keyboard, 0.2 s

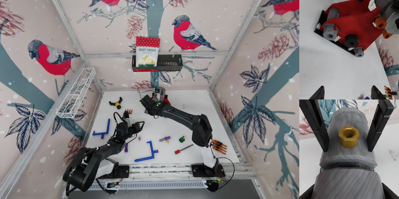R 45 680 549, 21 52 82, 97 -1 -25, 78. L -85 774 415, 60 35 72, 64 -75 -16, 60. Camera 897, -2 77 64, 100 2 0

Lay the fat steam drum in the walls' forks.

R> f7 s1 k1 x14 L> x1
